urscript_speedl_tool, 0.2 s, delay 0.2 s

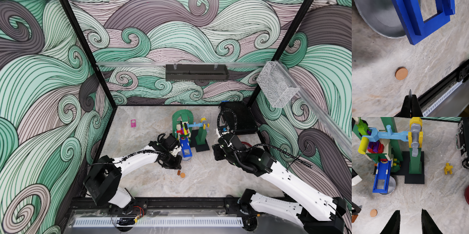R 203 642 349, -20 70 68, 97 6 23, 29. L 21 801 304, 51 86 -7, 83 -51 -23, 4. Camera 887, 0 76 64, 100 0 0

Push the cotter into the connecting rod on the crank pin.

speedl(in_tool([-0.015, -0.077, -0.005, 0.02, 0.21, 0.14]), a=5) # right
rq_move(172) # right
speedl(in_tool([0.013, 0.012, -0.011, -0.13, 0.02, -0.22]), a=5) # left
rq_move(255) # left
